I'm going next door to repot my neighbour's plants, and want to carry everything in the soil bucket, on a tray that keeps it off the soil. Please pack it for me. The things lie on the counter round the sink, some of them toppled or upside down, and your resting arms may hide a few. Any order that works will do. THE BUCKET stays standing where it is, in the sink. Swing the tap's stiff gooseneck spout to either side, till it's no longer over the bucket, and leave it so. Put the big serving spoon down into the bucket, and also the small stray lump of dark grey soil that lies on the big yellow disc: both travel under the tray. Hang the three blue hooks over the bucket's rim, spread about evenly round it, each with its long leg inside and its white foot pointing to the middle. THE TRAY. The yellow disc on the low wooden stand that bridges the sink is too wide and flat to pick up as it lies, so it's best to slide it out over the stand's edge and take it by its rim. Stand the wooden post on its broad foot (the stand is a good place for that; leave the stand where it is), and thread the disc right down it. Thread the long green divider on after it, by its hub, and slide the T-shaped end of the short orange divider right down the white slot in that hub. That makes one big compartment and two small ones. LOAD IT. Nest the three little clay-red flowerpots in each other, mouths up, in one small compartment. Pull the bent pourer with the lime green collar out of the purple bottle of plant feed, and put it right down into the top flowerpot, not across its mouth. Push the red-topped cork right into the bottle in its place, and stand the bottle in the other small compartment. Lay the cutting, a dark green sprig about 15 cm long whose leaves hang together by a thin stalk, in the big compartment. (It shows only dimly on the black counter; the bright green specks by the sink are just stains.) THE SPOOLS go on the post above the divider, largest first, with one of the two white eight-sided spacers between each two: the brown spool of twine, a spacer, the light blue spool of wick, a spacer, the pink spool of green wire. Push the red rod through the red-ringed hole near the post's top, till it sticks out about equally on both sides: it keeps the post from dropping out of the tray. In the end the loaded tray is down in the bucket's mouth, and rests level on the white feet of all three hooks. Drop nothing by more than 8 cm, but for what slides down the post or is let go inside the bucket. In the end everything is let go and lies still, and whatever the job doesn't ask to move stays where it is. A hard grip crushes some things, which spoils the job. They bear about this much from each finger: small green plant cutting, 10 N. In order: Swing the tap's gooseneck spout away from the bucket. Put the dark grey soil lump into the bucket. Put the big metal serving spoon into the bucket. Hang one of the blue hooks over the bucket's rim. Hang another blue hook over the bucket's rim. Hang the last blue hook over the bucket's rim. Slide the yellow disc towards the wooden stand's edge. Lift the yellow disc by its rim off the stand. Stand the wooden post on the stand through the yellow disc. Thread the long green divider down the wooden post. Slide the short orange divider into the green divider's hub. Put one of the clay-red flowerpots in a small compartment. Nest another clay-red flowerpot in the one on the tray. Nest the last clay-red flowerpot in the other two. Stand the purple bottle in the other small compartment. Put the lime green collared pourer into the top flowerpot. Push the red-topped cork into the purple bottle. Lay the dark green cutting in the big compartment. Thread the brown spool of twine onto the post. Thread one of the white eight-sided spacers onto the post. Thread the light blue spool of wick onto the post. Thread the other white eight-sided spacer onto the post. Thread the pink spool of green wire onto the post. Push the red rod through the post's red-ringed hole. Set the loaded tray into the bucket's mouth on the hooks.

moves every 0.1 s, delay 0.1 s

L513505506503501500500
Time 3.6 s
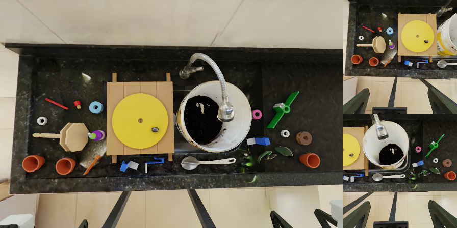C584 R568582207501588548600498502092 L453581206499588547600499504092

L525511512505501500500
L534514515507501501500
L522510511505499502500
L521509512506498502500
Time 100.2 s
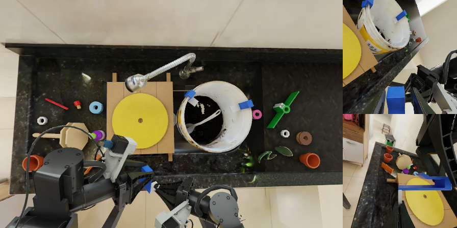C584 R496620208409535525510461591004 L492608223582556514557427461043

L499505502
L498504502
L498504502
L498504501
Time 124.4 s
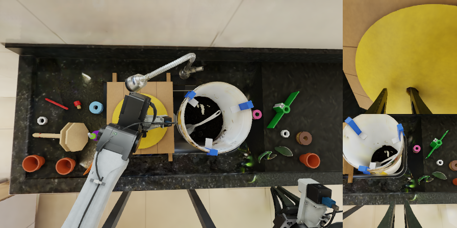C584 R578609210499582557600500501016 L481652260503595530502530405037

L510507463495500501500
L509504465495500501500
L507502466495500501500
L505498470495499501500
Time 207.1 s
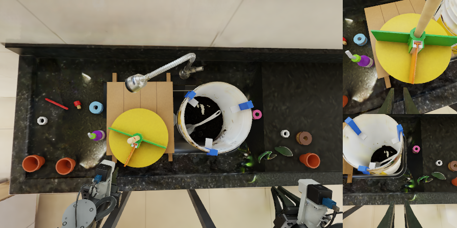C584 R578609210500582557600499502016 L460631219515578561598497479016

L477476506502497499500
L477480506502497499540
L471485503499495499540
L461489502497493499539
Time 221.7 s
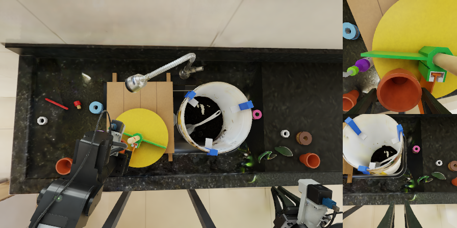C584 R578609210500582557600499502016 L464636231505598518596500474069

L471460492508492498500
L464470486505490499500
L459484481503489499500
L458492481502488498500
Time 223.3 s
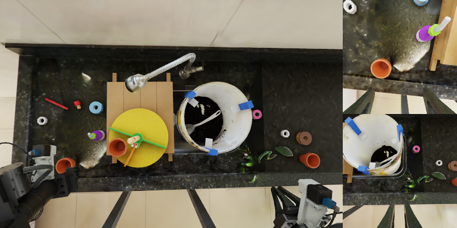C584 R578609210500582557600499502016 L422639215495597523599501516076

L475513486502492499500
L480514489502493499500
L483514492502494499500
L484515492501494498500
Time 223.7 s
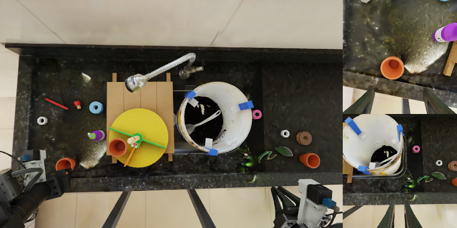C584 R578609210500582557600499502016 L414644212492597524597502524076

L486515492500495498500
L489513493500496498500
L492510494500497498500
L496508497501498498500
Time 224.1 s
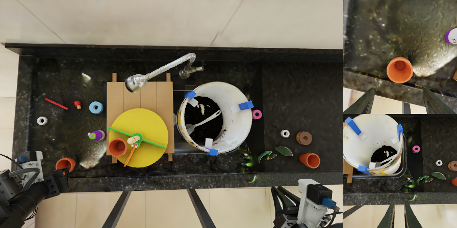C584 R578609210500582557600499502016 L410649211491597523596502528076

L499508499
L502508500501500498500
L503508501
L504508501
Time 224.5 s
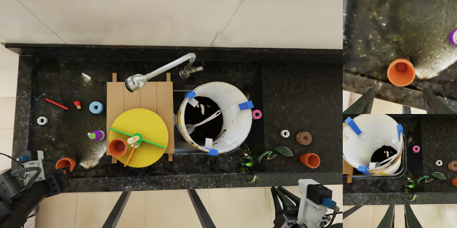C584 R578609210500582557600499502016 L410651211491597524596502528076

L503506500
L503503499
L503501500
L503501500
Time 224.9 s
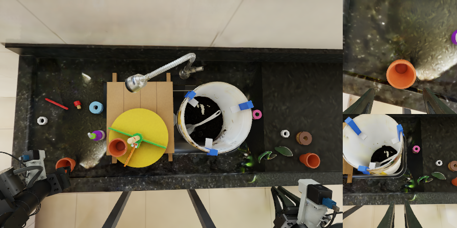C584 R578609210500582557600499502016 L410652211491597523596502528076

L503501500
L503501500
L503501500
hold
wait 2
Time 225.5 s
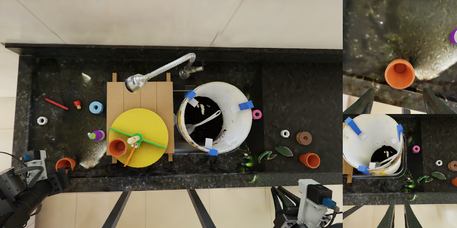C584 R578609210500582557600499502016 L411653211493597524596500527076

hold
hold
hold
L499507502500501500500
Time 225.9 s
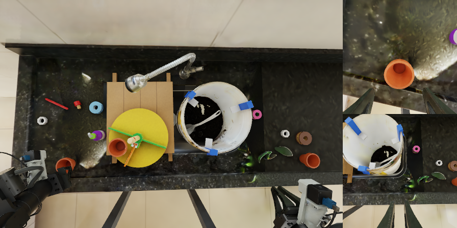C584 R578609210500582557600499502016 L411653211493597524596500528076

L498513504
L499516502
L500516500
L500514500
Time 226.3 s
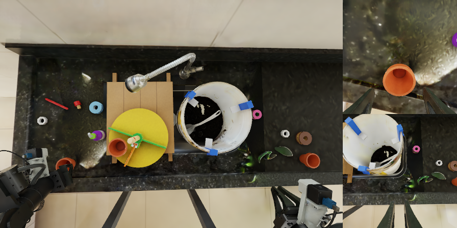C584 R578609210500582557600499502016 L410656213493597525596500528076

L499512501
L500512500
L500511500499501499500
L500511500
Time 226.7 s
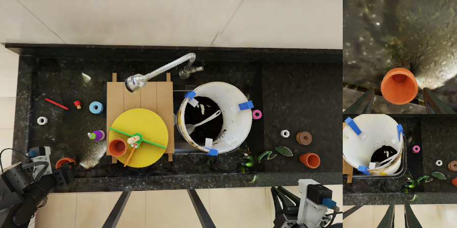C584 R578609210500582557600499502016 L410659214493597525596500528076

L500511500
L500509500
L500506499
L500504499
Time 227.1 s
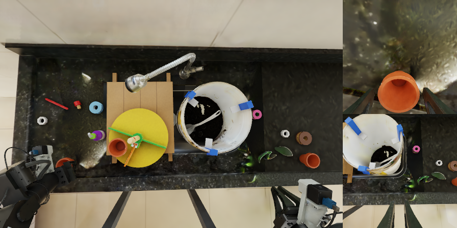C584 R578609210500582557600499502016 L410662214494597525596499528076

L499503499
L500503499
L500502499
hold
hold
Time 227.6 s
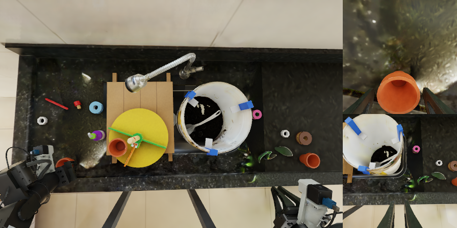C584 R578609210500582557600499502016 L410662214494597525596499528076

L499500500500500500460
L499500500500500500460
L499500500500500500460
L499500500500500500460
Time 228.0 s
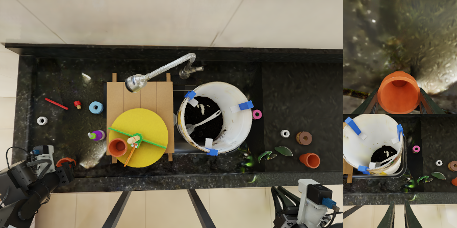C584 R578609210500582557600499502016 L410662214494597524596499528059

L499500500500500500460
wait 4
L499480505501501501490
L499460510503501502490
L507442516505504503490
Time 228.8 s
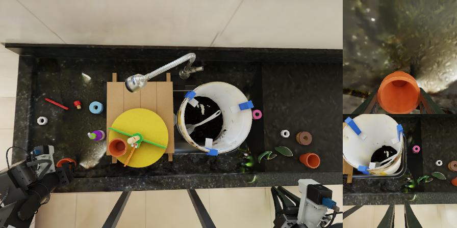C584 R578609210500582557600499502016 L411662211496598519596498527059

L515429526509507505490
L526425530509510505490
L533429527508511505490
L535431526508511504490
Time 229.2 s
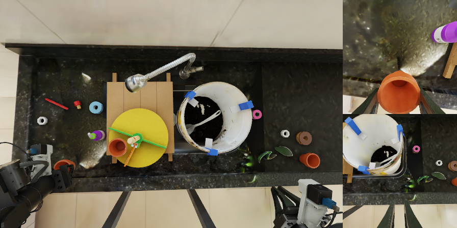C584 R578609210500582557600499502016 L420644216498598521599499515059

L536431525508511503490
L538436527507511502490
L541443527506511502490
L541455525506510501490
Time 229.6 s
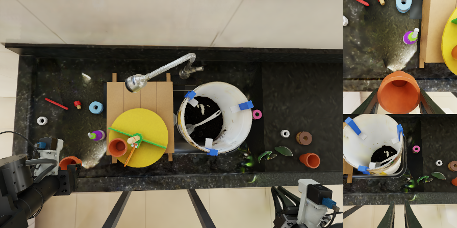C584 R578609210500582557600499502016 L434626222502597523600499498059

L539469521504508501490
L537477517502507501490
L525482512502503501490
L526484514503503501490
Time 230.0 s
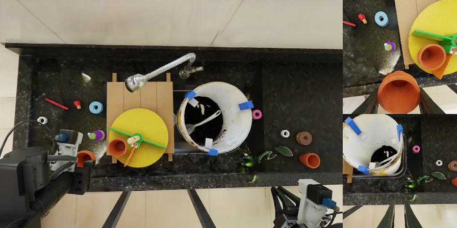C584 R578609210500582557600499502016 L448620227505597523599498486059

L530487514503504500490
L537489516503506500490
L528490512503504500490
L522491514504502500490
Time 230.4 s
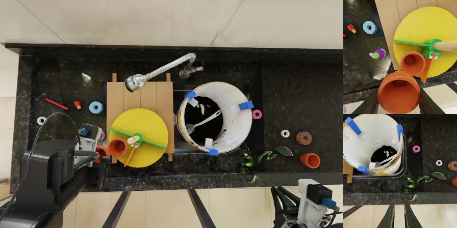C584 R578609210500582557600499502016 L458620231507597523597498478059

L518491516505501500490
L518492518505502500490
L516492517505501500490
L510490513505500500490
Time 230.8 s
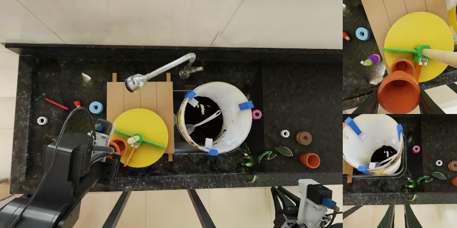C584 R578609210500582557600499502016 L463621234509597523597498474059

L505493508504499500490
L502494505503498500490
L502497503502498501490
L501501501
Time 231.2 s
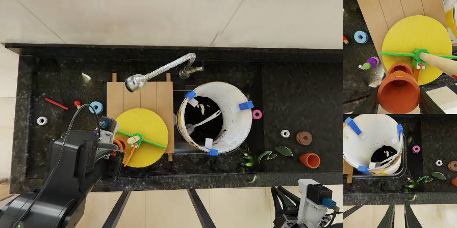C584 R578609210500582557600499502016 L464621235509597524596498473059

L501503500
L501506497499498501490
L500504497
L501502498
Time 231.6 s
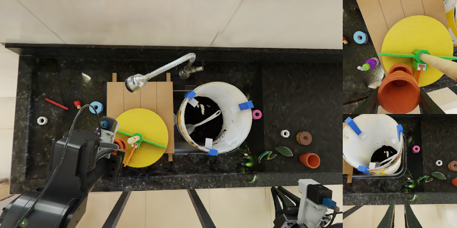C584 R578609210500582557600499502016 L464622235509596525596498473059

L501501498
L501501498
hold
hold
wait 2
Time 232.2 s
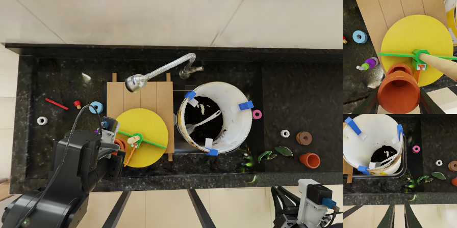C584 R578609210500582557600499502016 L465623235509597524597498474059

hold
hold
hold
hold
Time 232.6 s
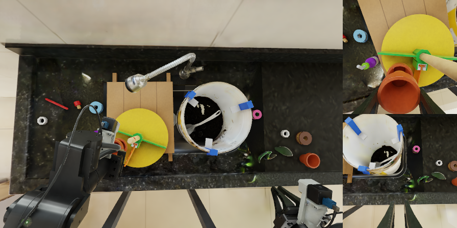C584 R578609210500582557600499502016 L464623235508597524597499475059

hold
L501502499
L502505499499500500490
L502504500
L501504501
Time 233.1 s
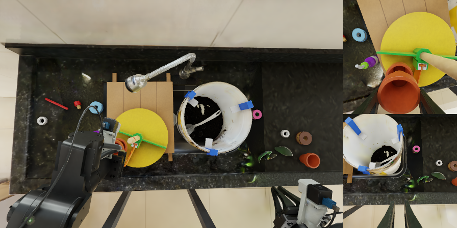C584 R578609210500582557600499502016 L465624234508597523597499475059

L500507501
L500508501
L500508501
L500509501
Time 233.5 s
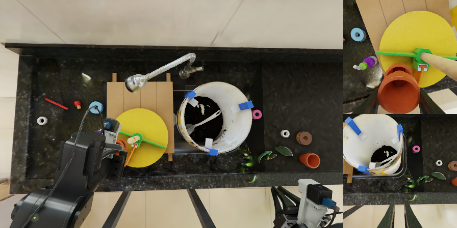C584 R578609210500582557600499502016 L465625234508597524597499475059

L500508501
L500508500
L500509501
L500508501
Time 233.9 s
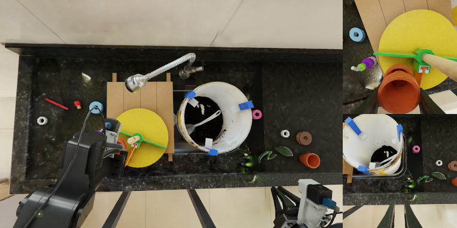C584 R578609210500582557600499502016 L465628234508597524597499475059

L500509500
L500509501
L500508501
L500508501
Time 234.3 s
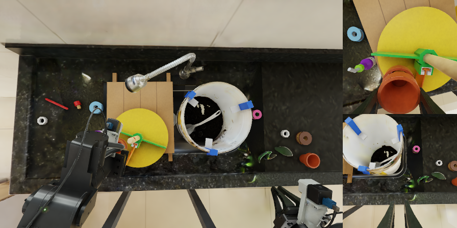C584 R578609210500582557600499502016 L465630234508597524597499475059

L500510501
L500509500
L500506500
L500504501
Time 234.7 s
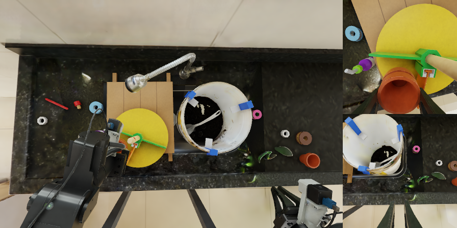C584 R578609210500582557600499502016 L465632234507597524597499475059

L500503501
L500503500
hold
L500501500500500500514
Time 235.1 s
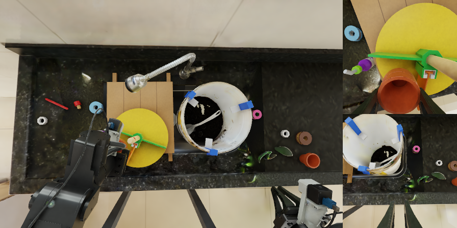C584 R578609210500582557600499502016 L465632234507597524597499475059

L500501500500500500510
L500500500500500500508
hold
hold
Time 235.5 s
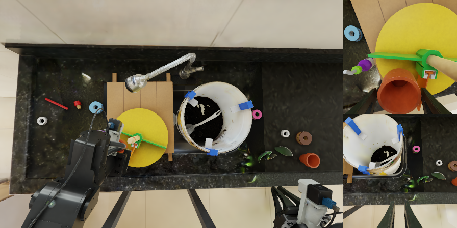C584 R578609210500582557600499502016 L465632234507597524597499475069

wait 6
R513507502501505500540 L497486499501500500500
R526515504502509500540 L494472499503499499500
R534525503501513500539 L492458500505498499500
R523525499498510502521 L494456507508499498500
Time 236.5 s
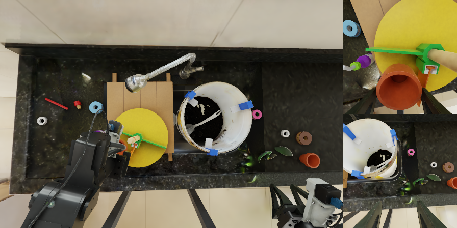C584 R585611212506579561600497494067 L464631232506598519597499475069

R524524498498511502510 L488458501511498498500
R530523499500513500500 L480463492511497497500
R534528497500515500500 L474468484509497497500
R535531495499516501500 L468474480510496498500
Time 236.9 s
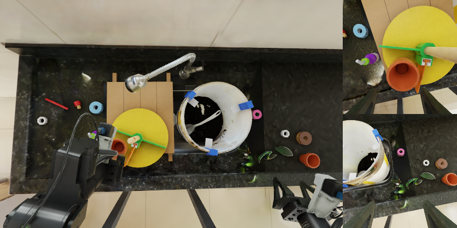C584 R595617213514578562598497482077 L460623230507596526598499479069

R537531495499517501500 L465478479511496498500
R536530495499517501500 L464479478511497498500
R535531495499517501500 L464478478511497498500
R535530495499517501500 L465478478511497499500
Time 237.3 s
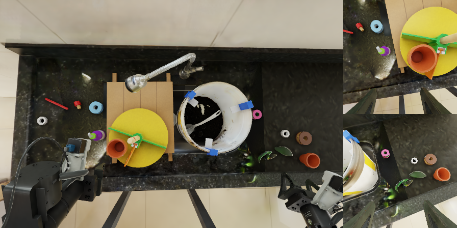C584 R607624213525575561594497466077 L448619223506593535599499486069

R536531494499517502500 L465479478511497499500
R536531493499517502500 L465479478512497499500
R535532493499517502500 L465479477512498499500
R534532493499517502500 L466480477512498500500
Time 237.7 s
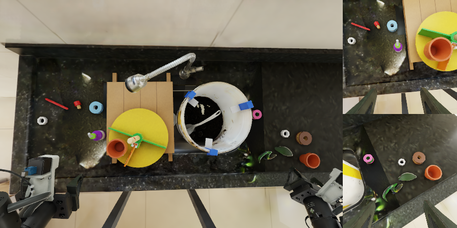C584 R619631214534573559588498452077 L435614216503590544600499495069

R522525492499513502500 L479484485510501500500
R525521494500513501500 L480486486509501500500
R532517498502515499500 L476487484508499500500
R541519500502517499500 L469486479509497501500
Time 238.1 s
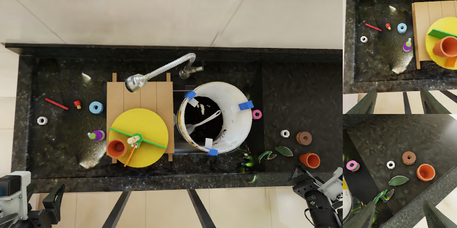C584 R628637214542572556581498441077 L425612211501586551600499500069

R529513499501513500500 L481487486508500501500
R532510500502514499500 L493489493506503501500
R537509502504515497500 L501492498504504501500
R541515501503516498500 L501493498504503501500
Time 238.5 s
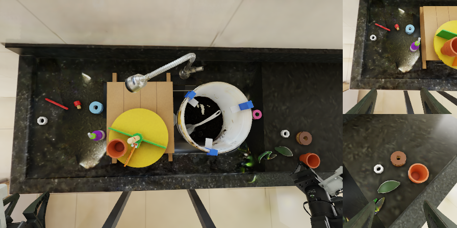C584 R637643214549570552573500432077 L420610208499584554600499503069

R530513497501513500500 L501493498504502501500
R526510500501511499500 L501493498504502500500
R525505503502509498500 L500493499503502500500
R525507503502509498500 L500496499
